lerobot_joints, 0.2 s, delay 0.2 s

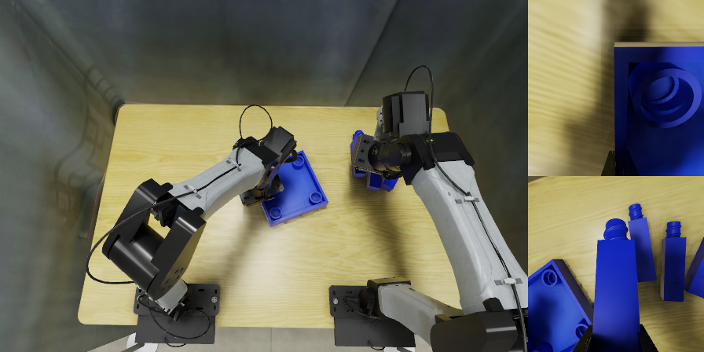R joints 5 79 65 -55 -2 18, 309 -197 158, 37 6 -93, -20 -97 -14, 29. L joints -37 105 66 -52 1 -59, 251 40 31, -1 -1 -100, 37 -93 0, 6. Camera 39 25 781, 33 1 -94, 1 -100 0
{"right_j1.pos": 5.2, "right_j2.pos": 78.6, "right_j3.pos": 65.0, "right_j4.pos": -54.6, "right_j5.pos": -1.5, "right_j6.pos": 18.3, "right_grip.pos": 31, "left_j1.pos": -36.6, "left_j2.pos": 104.5, "left_j3.pos": 66.1, "left_j4.pos": -51.8, "left_j5.pos": 0.8, "left_j6.pos": -58.7, "left_grip.pos": 7}

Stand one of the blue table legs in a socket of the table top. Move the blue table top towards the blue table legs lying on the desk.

{"right_j1.pos": 5.2, "right_j2.pos": 78.6, "right_j3.pos": 65.0, "right_j4.pos": -54.6, "right_j5.pos": -1.5, "right_j6.pos": 18.3, "right_grip.pos": 0, "left_j1.pos": -37.2, "left_j2.pos": 107.0, "left_j3.pos": 65.7, "left_j4.pos": -49.9, "left_j5.pos": 0.3, "left_j6.pos": -60.6, "left_grip.pos": 28}
